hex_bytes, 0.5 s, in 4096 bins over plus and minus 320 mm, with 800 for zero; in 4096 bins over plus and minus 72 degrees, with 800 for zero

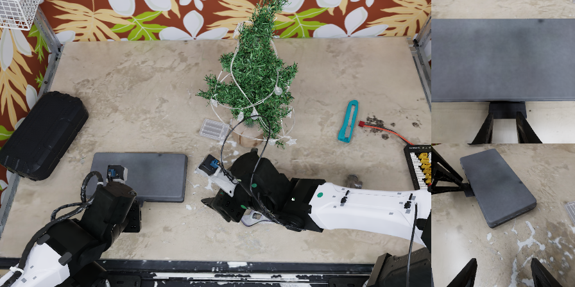R -38 754 321, -68 63 38, 49 1 87, 60. L -241 805 312, 3 76 64, 100 1 -6, 23. Camera 853, -4 86 51, 100 4 0

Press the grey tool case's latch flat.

80080080080080080055A7A980F8837F2779813C0B
